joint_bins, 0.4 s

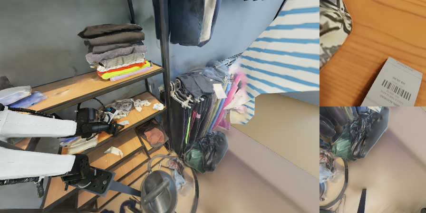R joints -13 76 98 -84 -6 -12, 271 -445 599, 47 0 -88, 1 -100 1, 94. L joints 19 76 16 10 27 29, 281 416 311, 68 -24 -69, -34 -94 0, 75. Camera -4 25 768, 71 23 -67, 21 -97 -11

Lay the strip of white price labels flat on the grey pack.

128 128 128 128 128 128 255 128 128 128 128 127 128 180
